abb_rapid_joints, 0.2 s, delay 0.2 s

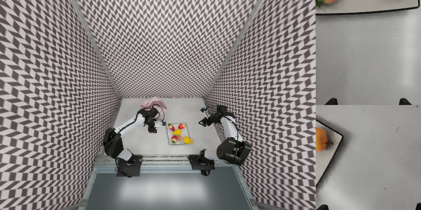R joints -22 80 67 -62 -24 -54, 293 -347 170, 38 30 -87, 57 -82 -3, 80. L joints -37 87 72 -64 15 51, 218 86 158, -2 -33 -94, -100 0 2, 59. Camera -107 66 900, 63 0 -78, 0 -100 0
T_ROB_R: MoveAbsJ [-22.1,80.1,67.3,-61.9,-24.3,-53.9], vmax, fine, tool0;
T_ROB_R: g_MoveTo 80.0;
T_ROB_L: MoveAbsJ [-36.9,87.4,72.5,-64.0,14.7,50.8], vmax, fine, tool0;
T_ROB_L: g_MoveTo 58.5;

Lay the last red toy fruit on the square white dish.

Stop;
